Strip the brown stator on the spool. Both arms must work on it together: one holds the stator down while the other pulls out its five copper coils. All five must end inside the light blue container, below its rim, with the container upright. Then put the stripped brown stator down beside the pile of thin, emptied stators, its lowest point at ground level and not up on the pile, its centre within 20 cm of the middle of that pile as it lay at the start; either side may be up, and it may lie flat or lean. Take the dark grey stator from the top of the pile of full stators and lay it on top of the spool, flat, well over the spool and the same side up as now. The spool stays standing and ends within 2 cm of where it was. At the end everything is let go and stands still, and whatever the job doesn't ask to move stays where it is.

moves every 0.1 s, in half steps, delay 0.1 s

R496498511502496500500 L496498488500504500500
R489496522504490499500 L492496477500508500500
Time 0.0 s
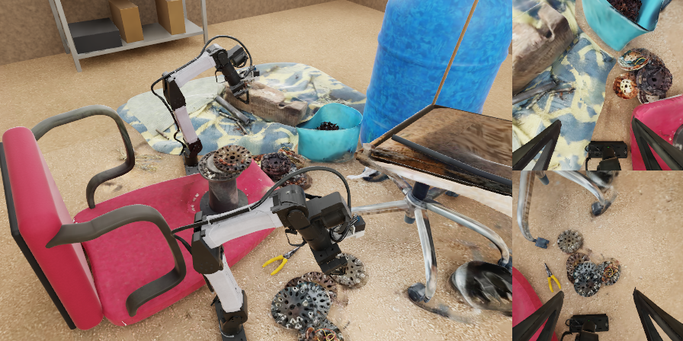C539 R554695404549586511524499403092 L490698631543589514526502404092

R476492544508480501500 L484490452502516498500
R466488568512468500500 L475482429501524496500
R469484561514470498500 L474478439503522493500
R466480566516468496500 L474476437503524493500
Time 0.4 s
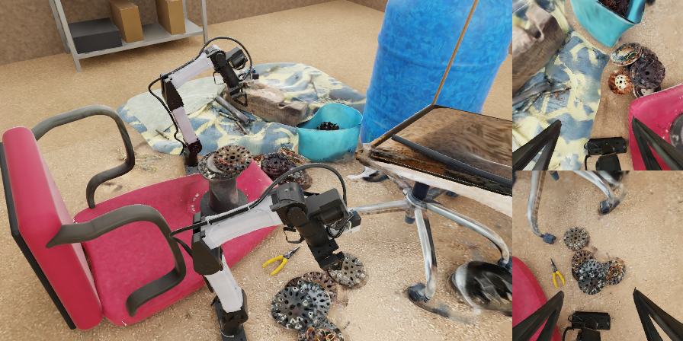C539 R551695410547587518532502405092 L489698624544589510518502402092

R461480573516464496500 L474480427501528496500
R462480571514464496500 L477484431501526496500
R459480573516462498500 L475480431501528494500
R456482580516458501500 L473480427501530494500
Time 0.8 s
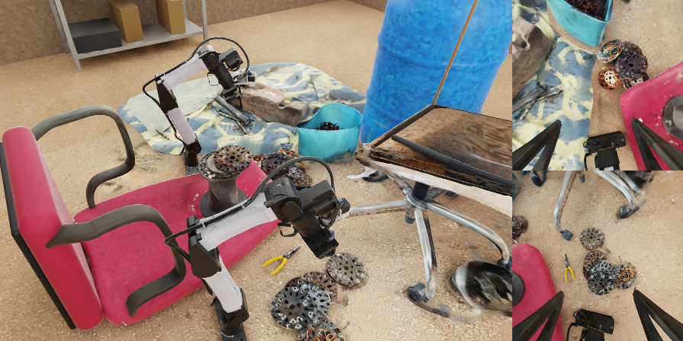C539 R546693420544585530546508411092 L486695612547588504503503400092

R462482569516464500500 L477484443501524496500
R460476571516462500500 L477482443501526494500
R457472577518460499500 L476480435499530492500
R464472568516464498500 L478480447499524492500
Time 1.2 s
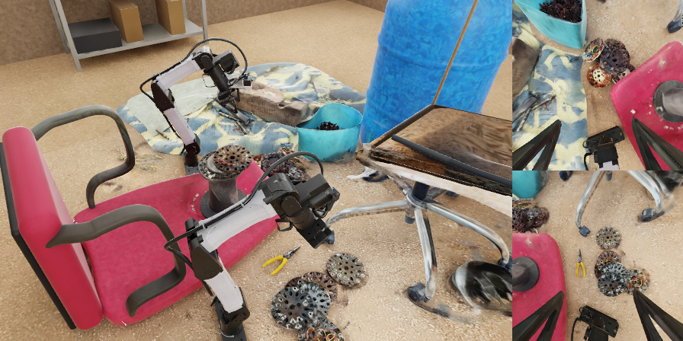C539 R540692430535584542560514421092 L483693601548588496486503401092

R464470570518464497500 L478478447499524492500
R461470577518460499500 L477478441499528492500
R466470568518464499500 L480478448499524492500
R465470572518464501500 L480474450498524490500
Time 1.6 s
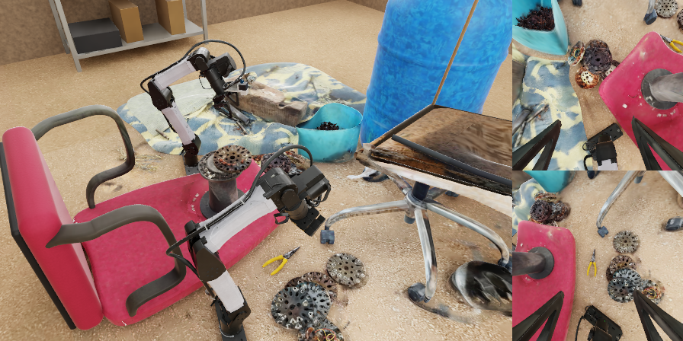C539 R534691440525582552573520434092 L480692591547587487469503405092

R459468577518462501500 L480470448498526490500
R461470573518464501500 L480472452498524490500
R459468573519466503500 L482472452496524490500
R458466579521464503500 L482472448497526492500
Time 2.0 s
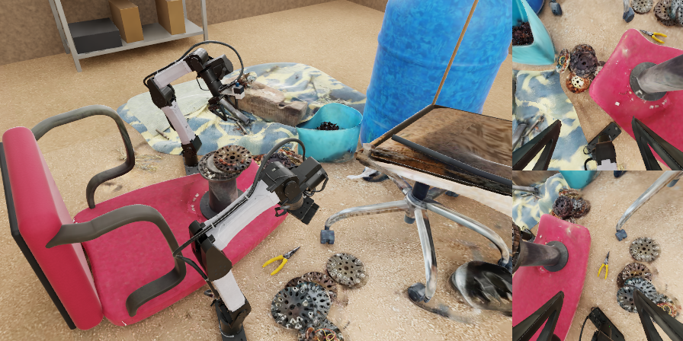C539 R528689450512579560582526449092 L477691582546586479454503411092

R459466577521466503500 L484470450497524492500
R455468578519468507500 L485474446497524492500
R452466580520468509500 L485476444499524494500
R452466582520468509500 L487476443497524494500
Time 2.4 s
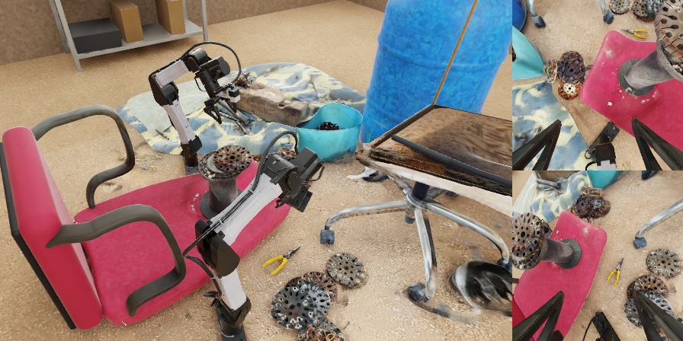C539 R522688462498576565588532465092 L474689572543585471440504420092

R452468582520470511500 L489474441497524494500
R450466583520472511500 L488474435497524496500
R449466579518472511500 L488472435497524494500
R445466577518474513464 L488474433495522495475
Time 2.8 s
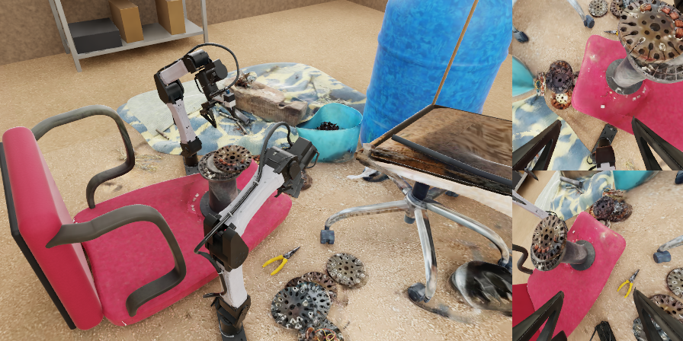C539 R515686474484571568591538481092 L472687561538585465427504431092

R446468579519474515464 L487476431495522495475
R445468577517476516483 L491474431495520495488
R445470577515476516460 L495474426493518495468
R443470578515476516460 L496474424493518493469
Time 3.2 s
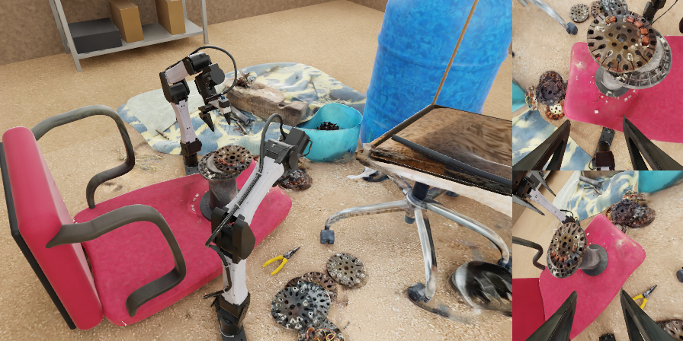C539 R508684486471567569589544495046 L470686549532586460418504443059

R445470573515478516475 L495474426493516493486
R443472574515478518483 L497474426493514493493
R441472574515478518488 L500474423491512493493
R440474572513478518500 L502476425491510493500
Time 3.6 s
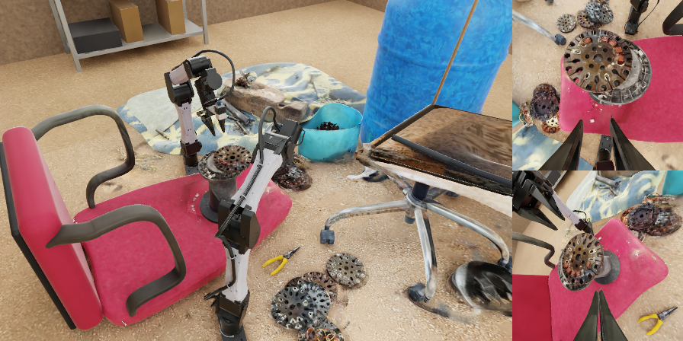C539 R501683498459561568586550506000 L469685537528585456412504452032

R438476570511480519500 L504480424491508495500
R436476571511480519500 L506480422491508495500
R435476567511480519500 L508482424491506495500
R440478560511482519500 L510484434493504495500
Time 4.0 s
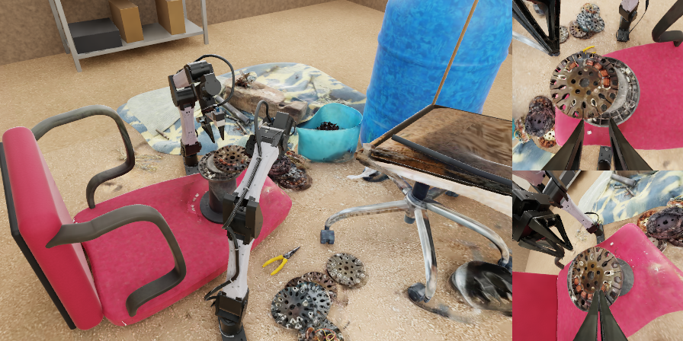C539 R492683510449556565581556516000 L469684524526584452410504457030

R449480548511484517500 L512484446493502495500
R456482539508486515500 L511484456493502495500
R460480530508488513500 L509484464493500495500
R464480528508490511500 L506486471493500495500
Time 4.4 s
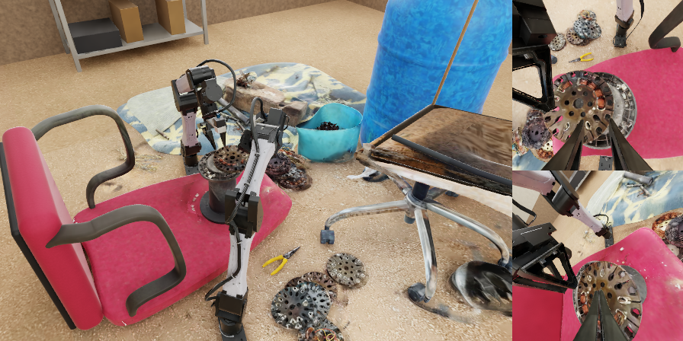C539 R486683518441551563576561522000 L471684515526583451409505459030

R469482521507490509500 L504486475493500497500
R473482518507490507500 L505484479493500497500
R474484516507492507500 L505486479493500497500
R474486516505492507500 L503488481495500497500
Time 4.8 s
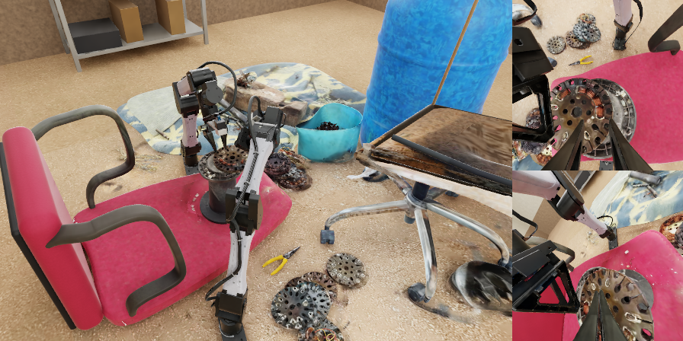C539 R483682522438548562574563524000 L472684511526583450409505460030

R472488514505492507500 L503488481495500497500
R474490514505492507500 L503488481495500497500
R479490509505492505500 L502488490
R485490506505492505500 L501488494
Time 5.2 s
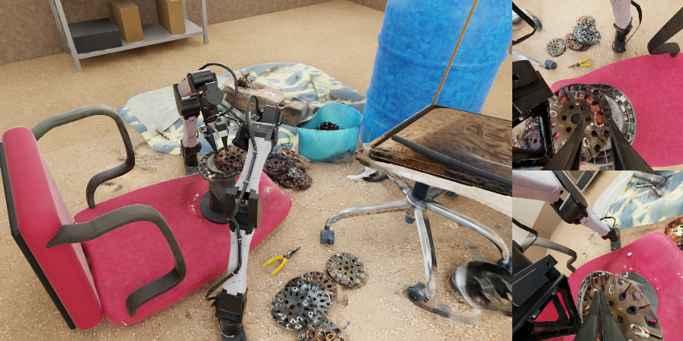C539 R481682523437547562573564526000 L473684509526582450408505460030

R487490506505494503500 L500488498
R486490502505494503500 L498488498
R486486500505494503500 L498490498
R486486500505494503500 L498490498
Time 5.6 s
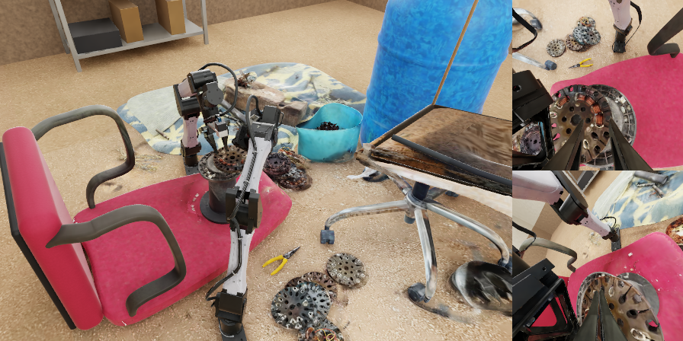C539 R481682524436546562572564526000 L473684509527582449408505460030

R486486500505494503500 L498490498
R486486500505494503500 L498490498
R486488500505494503500 L498490498
R488490500503496504500 L498490498
R490492502 L500490498
R492494501 L500492500
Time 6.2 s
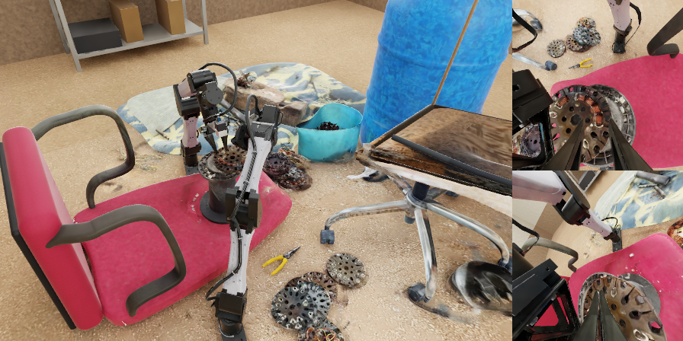C539 R480682524436546561572564527000 L473684508527582449408505460030

R492494501
R492494501
R492494501
R492494501
R492494501
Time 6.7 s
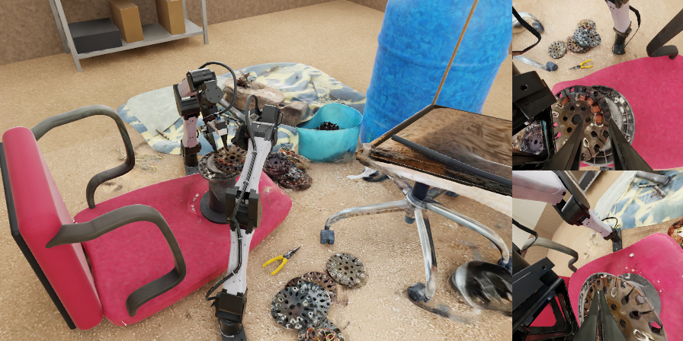C539 R480681524436546561571564527000 L473683508527581448409505460030

R492494501
R492494501
R494496501
R496496501
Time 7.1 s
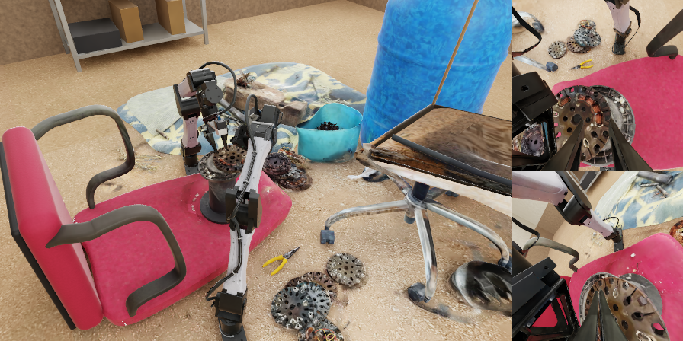C539 R479681524435545561571565528000 L473683508527581448409505460030

R498496500
R498496500
R498496500
R498496500
R496506501 L498508500
R494516501 L496518503
R489528496 L493526507
R486520486 L490518516
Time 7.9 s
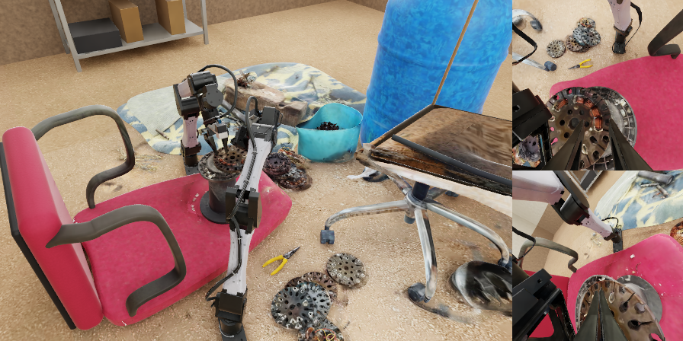C539 R479685526434545561570565528000 L473686507527582449409505460030

R487506480 L487508520
R489500479 L487508518
R493504483 L490504516
R494508487 L494498513
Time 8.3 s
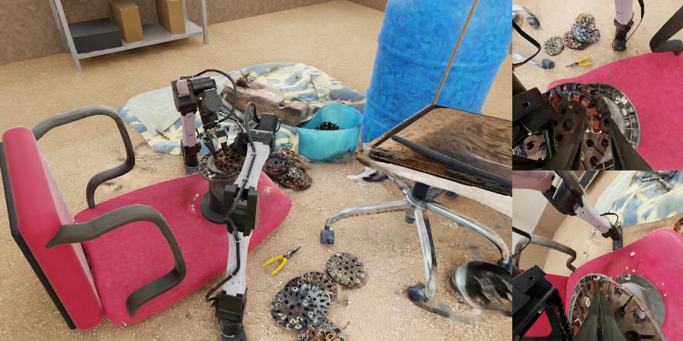C539 R478690526434544560570566529000 L472690508527582449408505460030

R496514488 L498494510
R496522488 L498492510
R496528490 L498492510
R496534490494500499500 L498490510
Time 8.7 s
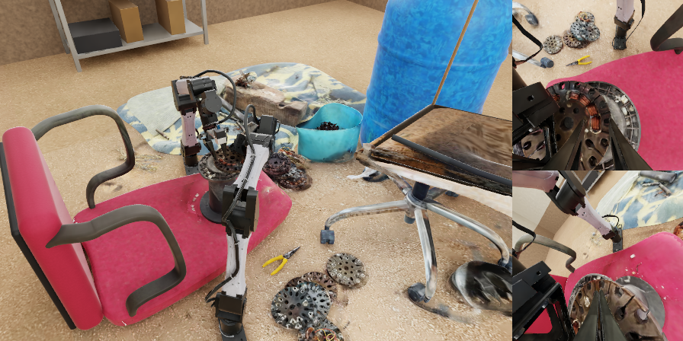C539 R478690526434542562570564531000 L472691508527582450408505460030

R497538492492500499500 L497490509
R497544492490500500500 L497490509
R499550494490502500500 L497490509
R499554494488502500500 L498490510
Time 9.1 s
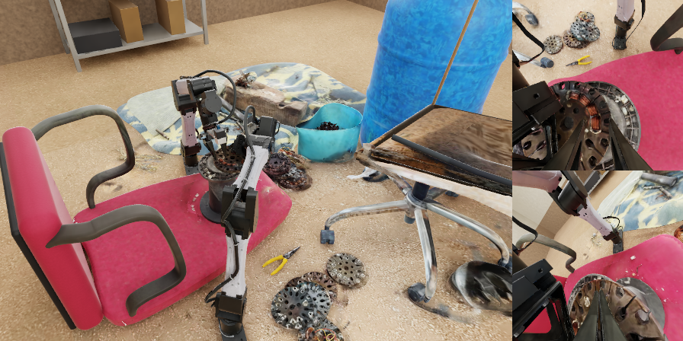C539 R477690526434540563570563534000 L472691508527582450408505460030

R499554494486502500500 L497490509
R499554494484502499500 L497490509
R501554494484502499500 L497494507
R501554494484502499500 L499494506
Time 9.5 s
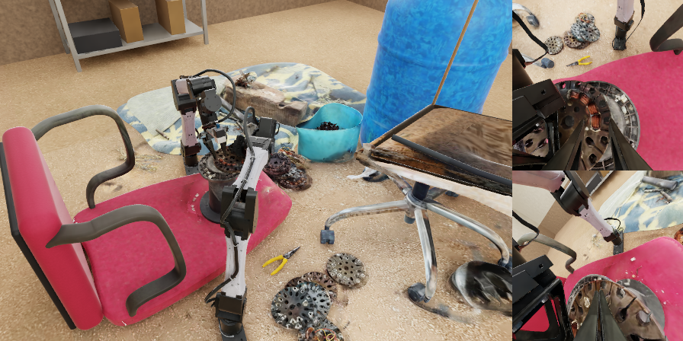C539 R477690526433539563570562535000 L472690509527582449409505460030

R501552496484502499500 L499494506
R501554496484502499500 L497494507
R501552496484502499500 L497494507
R501552496484502499500 L497494507
R501552496484502499500 L497494507
R501552496484502499500 L499494506
R501552496484502499500 L499494504
R499552496484502499500 L499496504
R501552496484502499500 L499496504
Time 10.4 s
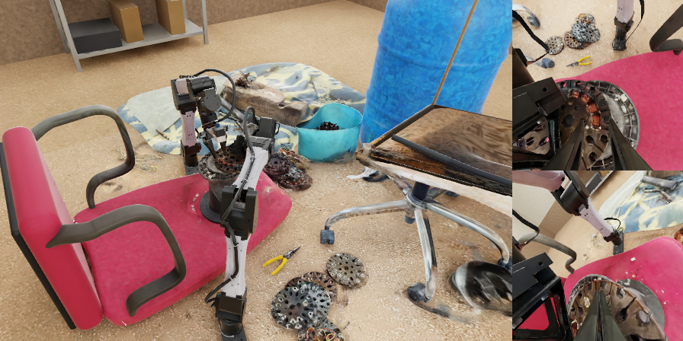C539 R477690526433539563570562535000 L471690509527582449409505460030

R501552496484502499500 L499496504
R501552496484502499500 L499496504
R501552496484502499500 L499496504
R501552496484502499500 L499496504
R501552496484502499500
R501552496484502499500
R501552496484502499500
R501552496484502499500
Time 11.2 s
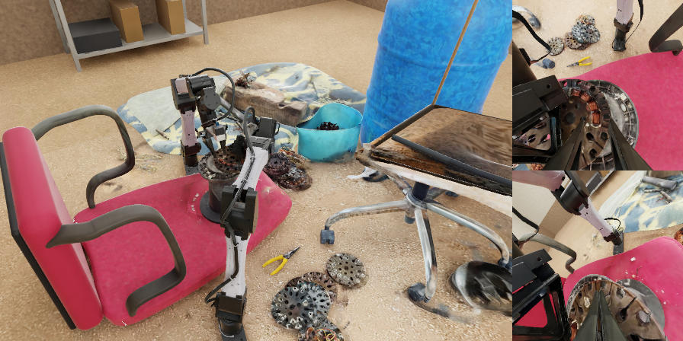C539 R477690526433539563570562535000 L471689510527581448409505460030

R501552496484502499500
R501552496484502499500
R501552496484502499500 L502508498
R501552496484502499500 L502512498
R501552496484502499500 L502514500
R501552496484502499500 L500512502
R501552496484502499500 L501510504
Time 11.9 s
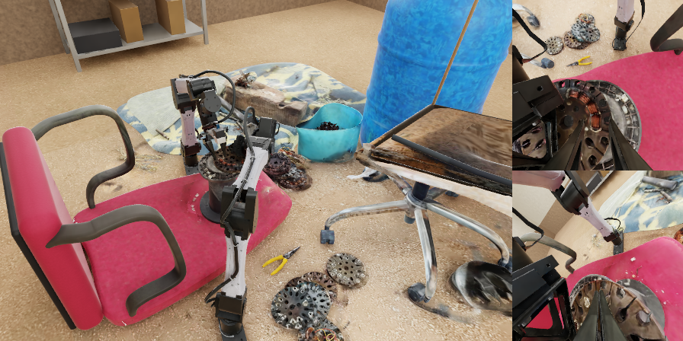C539 R477690526433539563570562535000 L471692509527581449409505460030

R501552496484502499500 L501510504
R501552496484502499500 L501510504
R501552496484502499500 L501512504
R501552496484502499500 L501512504
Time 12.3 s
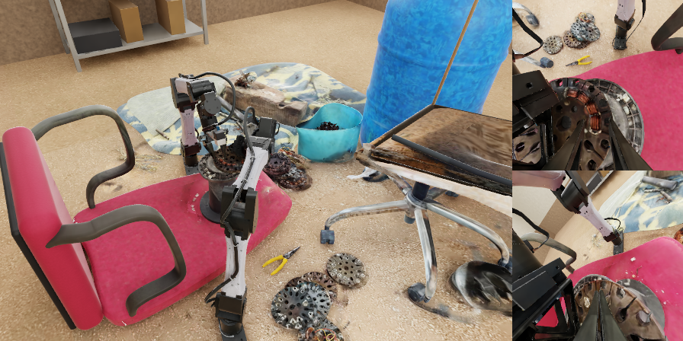C539 R477690526433539563570562535000 L471693509527581448409505460030

R501552496484502499500 L501514504
R501552496484502499500 L501518504
R501552496484502499500 L499522504
R501552496484502499500 L499526504
